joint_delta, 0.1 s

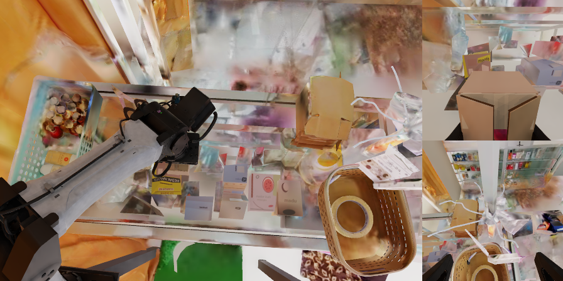R joints -19 50 65 -49 -15 -11, 270 -356 315, 85 -1 -53, 0 -100 1, 95. L joints -34 114 84 -56 -3 -37, 328 103 50, 9 2 -100, 5 -100 -1, 54. Camera 164 7 739, 28 3 -96, 11 -99 0

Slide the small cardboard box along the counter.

L471461444520479387498
